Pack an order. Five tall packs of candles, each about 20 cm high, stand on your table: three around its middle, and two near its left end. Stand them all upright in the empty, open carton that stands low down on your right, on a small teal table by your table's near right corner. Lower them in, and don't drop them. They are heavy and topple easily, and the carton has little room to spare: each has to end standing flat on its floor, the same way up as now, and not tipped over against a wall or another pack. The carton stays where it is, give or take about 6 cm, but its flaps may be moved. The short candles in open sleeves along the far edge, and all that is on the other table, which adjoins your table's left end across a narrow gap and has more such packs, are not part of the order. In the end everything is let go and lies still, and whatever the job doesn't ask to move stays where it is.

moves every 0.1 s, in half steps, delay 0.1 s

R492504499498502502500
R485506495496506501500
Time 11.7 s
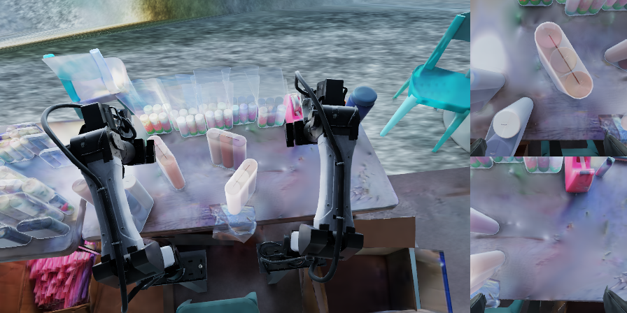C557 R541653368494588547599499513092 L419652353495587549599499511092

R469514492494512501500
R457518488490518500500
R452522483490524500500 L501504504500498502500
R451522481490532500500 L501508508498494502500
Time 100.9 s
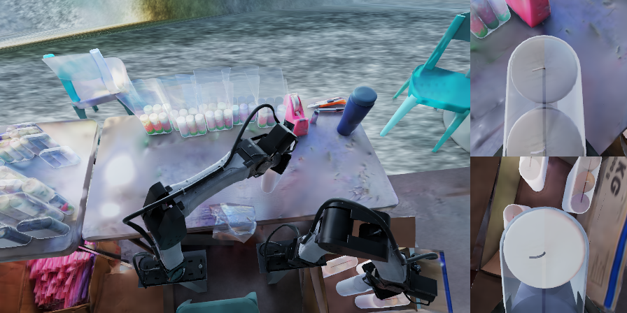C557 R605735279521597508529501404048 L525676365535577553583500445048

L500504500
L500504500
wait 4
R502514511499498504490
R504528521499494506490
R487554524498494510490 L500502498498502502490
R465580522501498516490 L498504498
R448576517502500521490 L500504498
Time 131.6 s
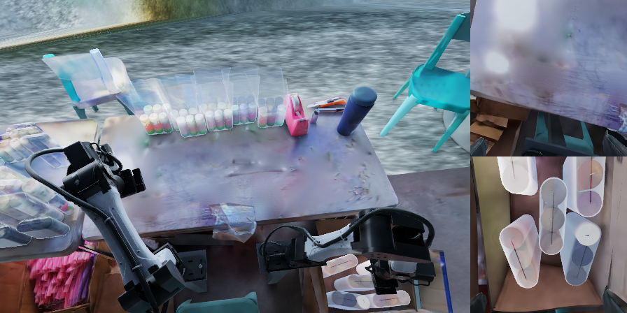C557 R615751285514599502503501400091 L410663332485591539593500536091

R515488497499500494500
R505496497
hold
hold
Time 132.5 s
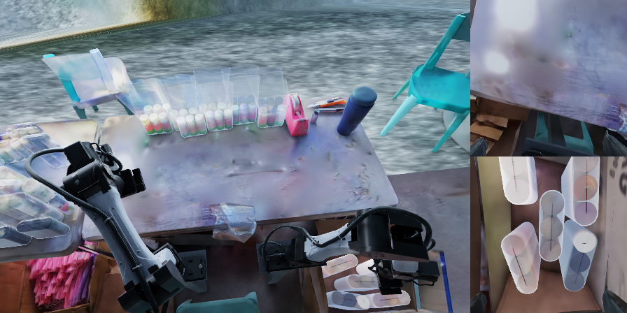C557 R617749284518598501503501400091 L410663332485591539593500536091

hold
hold
hold
hold
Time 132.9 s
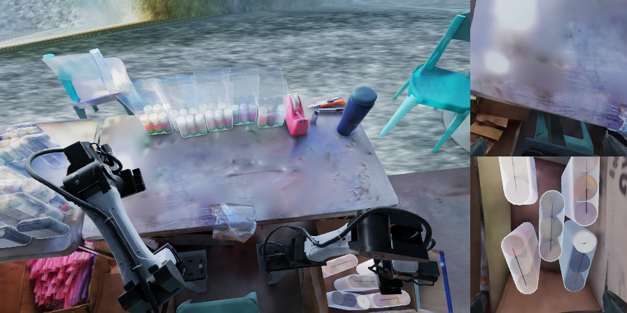C557 R617749284518598501503501400091 L410663332485591539593500536091

hold
hold
hold
hold
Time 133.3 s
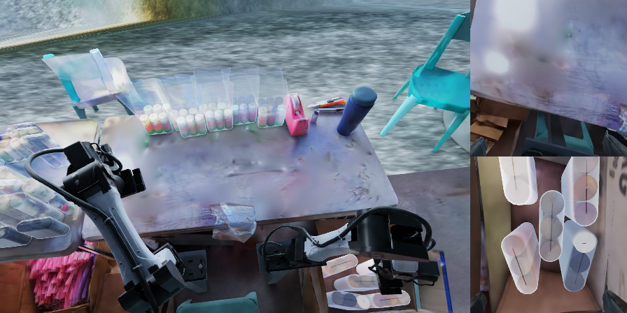C557 R617749284518598501503501400091 L410663332485591539593500536091

done
